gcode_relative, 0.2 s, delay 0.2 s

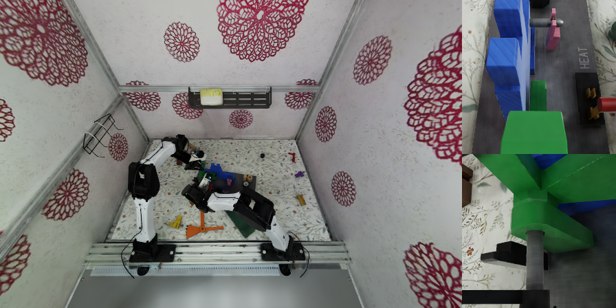R 318 122 74, 77 26 -58, -15 -81 -57, 16. L 402 98 134, -14 -74 -65, -98 19 0, 14. Camera -118 -61 887, 64 -1 -77, -1 -100 0

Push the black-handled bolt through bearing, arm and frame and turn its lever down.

T1 G91 G1 X9.3 Y-4.7 Z1.6 A0.4 B-0.4 C-1.6 S0.1
T2 G91 G1 X0.0 Y0.0 Z0.0 A0.0 B0.0 C0.0 S0.0
